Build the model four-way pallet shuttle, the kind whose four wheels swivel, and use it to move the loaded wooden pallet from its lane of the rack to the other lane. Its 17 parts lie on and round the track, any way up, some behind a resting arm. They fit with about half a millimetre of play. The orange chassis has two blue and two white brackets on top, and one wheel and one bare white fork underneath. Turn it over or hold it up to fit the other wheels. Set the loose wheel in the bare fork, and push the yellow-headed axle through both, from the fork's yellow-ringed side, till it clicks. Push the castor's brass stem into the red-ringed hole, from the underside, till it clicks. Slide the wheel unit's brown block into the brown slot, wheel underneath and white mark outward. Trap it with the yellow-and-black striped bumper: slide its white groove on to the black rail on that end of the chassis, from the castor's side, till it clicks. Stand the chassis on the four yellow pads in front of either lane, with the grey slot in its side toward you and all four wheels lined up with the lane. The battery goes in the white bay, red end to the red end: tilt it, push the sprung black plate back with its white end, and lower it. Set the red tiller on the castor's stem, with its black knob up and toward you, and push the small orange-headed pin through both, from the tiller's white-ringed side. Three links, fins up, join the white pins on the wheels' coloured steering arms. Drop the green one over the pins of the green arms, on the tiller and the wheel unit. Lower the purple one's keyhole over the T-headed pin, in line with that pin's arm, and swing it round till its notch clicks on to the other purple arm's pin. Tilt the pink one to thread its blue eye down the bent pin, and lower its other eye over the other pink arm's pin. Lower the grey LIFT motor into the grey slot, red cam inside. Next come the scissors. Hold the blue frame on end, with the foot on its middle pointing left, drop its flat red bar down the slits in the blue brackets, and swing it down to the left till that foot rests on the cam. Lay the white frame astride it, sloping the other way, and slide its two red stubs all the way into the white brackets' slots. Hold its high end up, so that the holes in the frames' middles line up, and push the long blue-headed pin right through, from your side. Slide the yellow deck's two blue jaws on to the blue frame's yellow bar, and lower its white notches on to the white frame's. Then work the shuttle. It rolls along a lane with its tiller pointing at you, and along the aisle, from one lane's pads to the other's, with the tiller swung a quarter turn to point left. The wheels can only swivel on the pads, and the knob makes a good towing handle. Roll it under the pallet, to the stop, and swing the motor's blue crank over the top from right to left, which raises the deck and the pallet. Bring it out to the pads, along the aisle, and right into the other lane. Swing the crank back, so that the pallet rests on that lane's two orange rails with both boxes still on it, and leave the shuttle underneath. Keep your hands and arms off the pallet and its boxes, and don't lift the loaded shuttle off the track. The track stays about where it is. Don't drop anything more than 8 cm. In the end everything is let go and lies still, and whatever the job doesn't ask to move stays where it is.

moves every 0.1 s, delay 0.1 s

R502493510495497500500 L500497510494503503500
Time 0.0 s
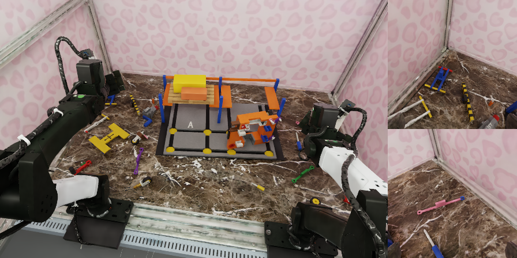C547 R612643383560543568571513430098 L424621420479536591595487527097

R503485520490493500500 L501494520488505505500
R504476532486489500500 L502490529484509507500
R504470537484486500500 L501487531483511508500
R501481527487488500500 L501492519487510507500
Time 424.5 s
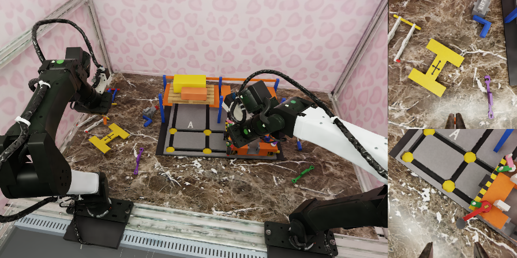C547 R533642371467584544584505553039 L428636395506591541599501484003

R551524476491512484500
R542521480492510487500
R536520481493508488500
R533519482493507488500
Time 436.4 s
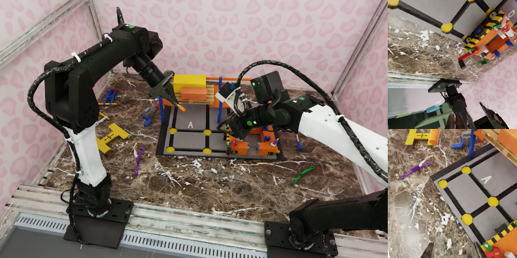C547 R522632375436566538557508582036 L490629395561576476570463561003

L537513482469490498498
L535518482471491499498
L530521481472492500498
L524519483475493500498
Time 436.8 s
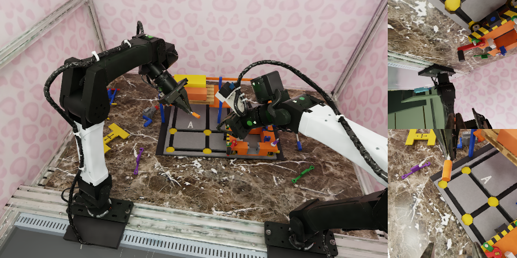C547 R522632375436566539557508582036 L500635391563568463565480573003

L519514485479494500498
L515509486481495500498
L513507486483496500498
L511507487484496500498
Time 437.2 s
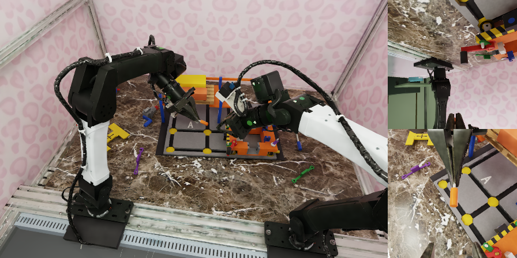C547 R522632375436566539557508582036 L506641388564563456562491578003

L508505488486497500498
L507504488487497500498
L507504488488498501498
L506505487487498501498
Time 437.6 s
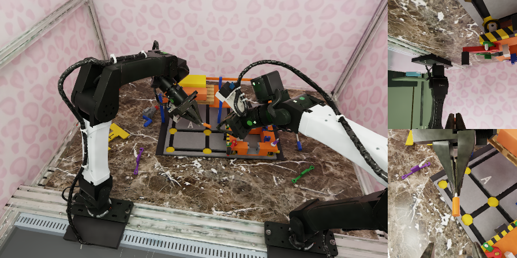C547 R522632375436566539557508582036 L508643387565560454560497580003

L506505487487498501498
L504504489488498501498
L503501490489499501498
L502499491491499500498
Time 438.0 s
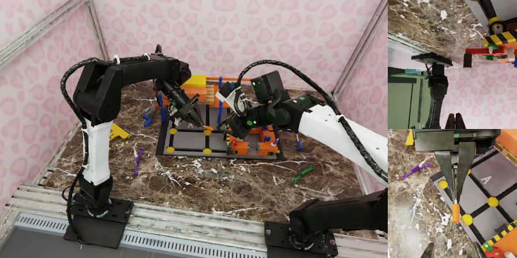C547 R522632375436566539557508582036 L509645385565559452559501581003

L502498491491499500498
L502497491492499500498
L501497491492499500498
L500498492493500500498
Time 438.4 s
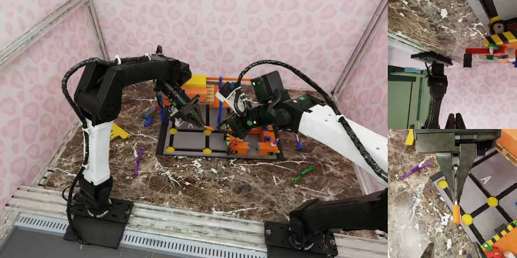C547 R522632375436566539557508582036 L510645385565558451559502581003

L499500494494500501498
L499501495496500501498
L499500498
hold
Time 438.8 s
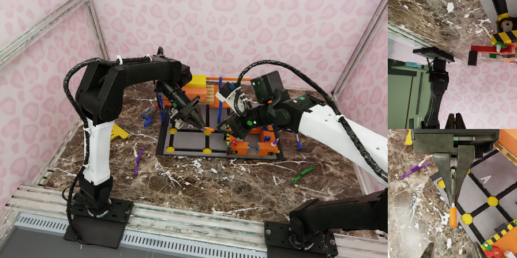C547 R522632375436567539557508582036 L510645383565555448558507581003

hold
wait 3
R495504501
R492507502
R489510505
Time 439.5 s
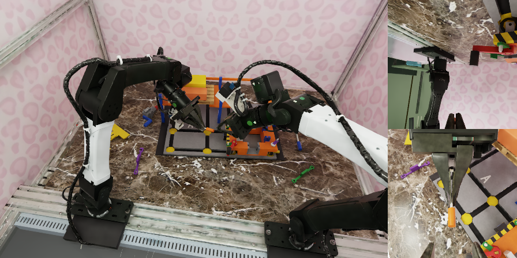C547 R523632375437567539558507581036 L510645383565555448558508581003

R487513507500499501500
R486517509
R486518510
R485519508
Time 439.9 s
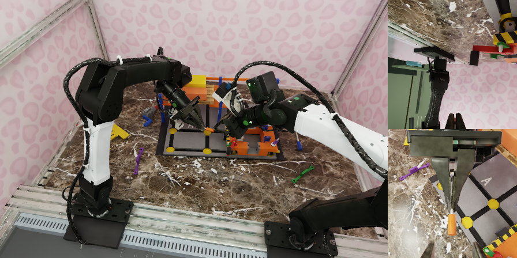C547 R520633377436566539557507582036 L510645383565555448558508581003

R487520507
R489518506
R491517505
R491516504
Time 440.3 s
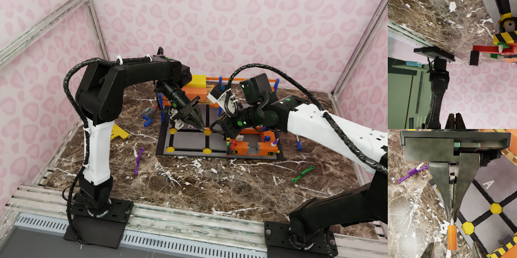C547 R517636379436566539557507582036 L510645383565555448558508581003

R491517504
R491518503
R492518503
R494516502
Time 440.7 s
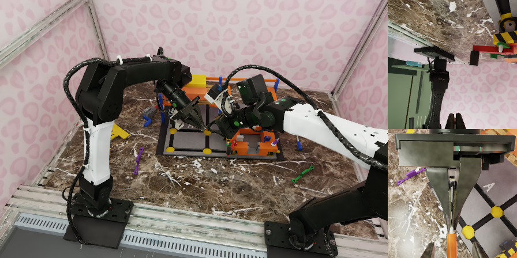C547 R515637380436566539557507582036 L510645383565555448558508581003

R495514501
R496513500
R497513499
R497514499
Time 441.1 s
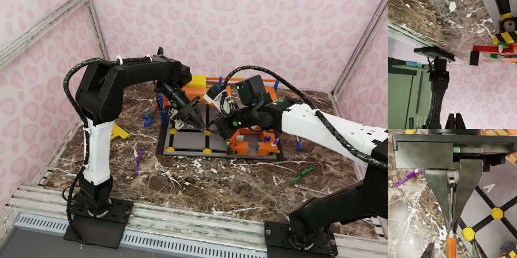C547 R514638381436566540557507582036 L510645383565555448558508581003

R497514499
R498512499
R498506500
hold
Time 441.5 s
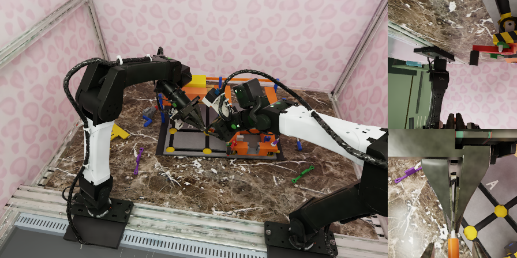C547 R514641380436567538557508582036 L510645383565555448558507581003

hold
hold
hold
hold
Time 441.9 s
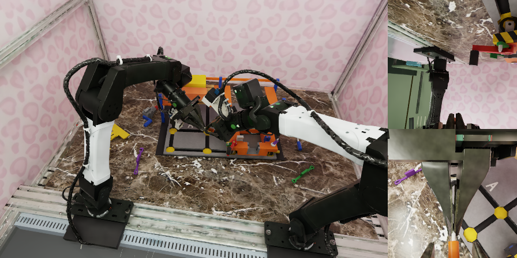C547 R513641381436566539557508582036 L510645383565555448558507581003

R501501499500500500465
R501501499500500500465
R501501499500500500486
R501500499499500500492
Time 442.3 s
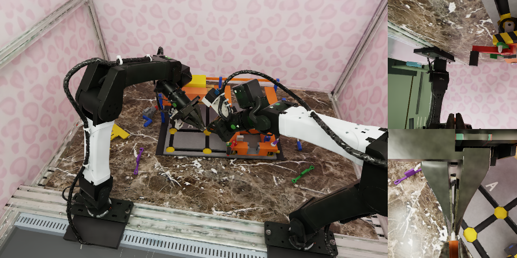C547 R513641381436566539557508582009 L510645383565555448558507581003

R501500499499500500492
R501500499499500500492
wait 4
L500500500500500500514
L500500500500500500514
L500500499500500500511
hold
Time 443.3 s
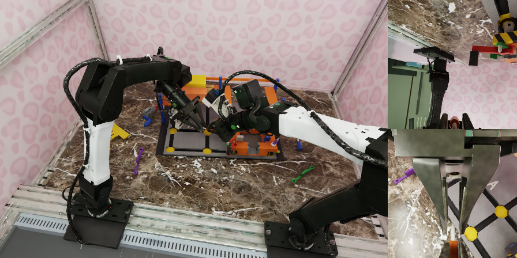C547 R514642380436566538557508582009 L510645383565555448559507581015

R499498500
R499498500
R499498501 L494495505
R499498501 L488492509
R499498501 L486490510
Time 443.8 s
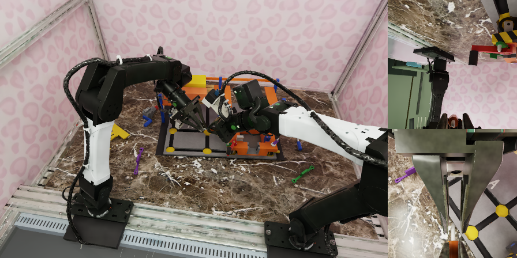C547 R514642380436567538557508582009 L510644384565555448559506581015

R499498501 L479489513
R499498501 L475489513497500503500
R499498501 L480494508496500503500
R499498501 L486501501495501504500
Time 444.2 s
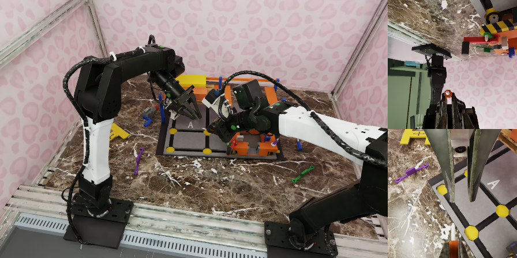C547 R514642380436567538557509582009 L505638390568555451557502582015

R500498501 L493507495495502504500
R500498501 L496508496496502503500
R499498501 L497508498497501503500
R499498501 L497508498497501503500
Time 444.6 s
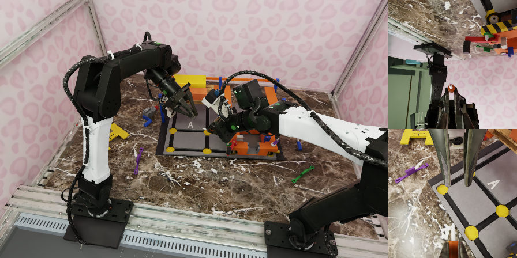C547 R514642380436567538557509582009 L503637390567555450558504582015

R499498501 L498507499497501503500
R500498501 L499504499
R500498501
R500498501
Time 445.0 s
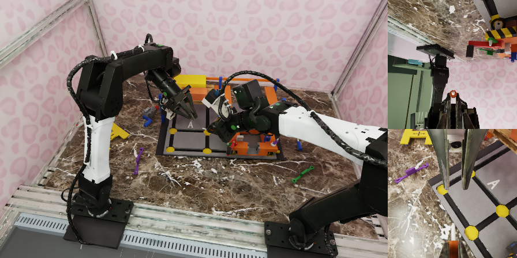C547 R514642380436567538557509582009 L502639389565555448558507581015

R499498501
R499498501
R500498501
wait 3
R509506504501499499492 L489500492
R518514507500498498492 L478500484
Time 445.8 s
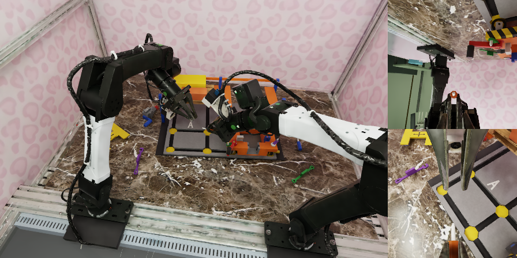C547 R514641380436566538557508582009 L502639389565555448558508581015

R528522509500495498492 L469500480504502499500
R534531506500493498492 L464497483511502498500
R528535500499491498492 L469495488513503497500
R527536495500490499492 L474498494516505497500
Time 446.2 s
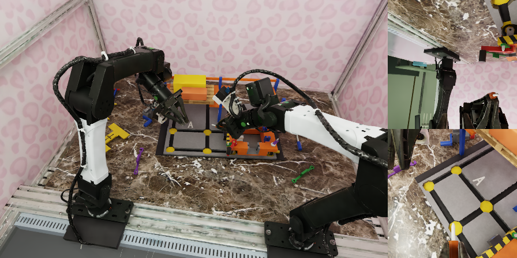C547 R523644385436566540558507581009 L494639384565557449559506581015

R527533494501489500492 L479501501518506497500
R527531493501489501492 L480504503518506498500
R531530492503490503492 L480504504519507498500
R531530489504489504492 L479503505521507498500
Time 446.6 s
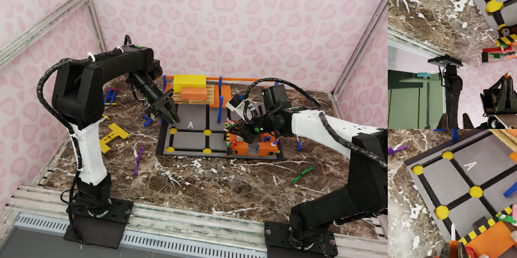C547 R534651387435565539554505584009 L487639384564562455562493578015

R529529486503489505492 L480503505520507499500
R528526484505489506492 L477504507523508500500
R528525481507490508492 L475504509525509500500
R516520480505491507492 L480504507520507500500
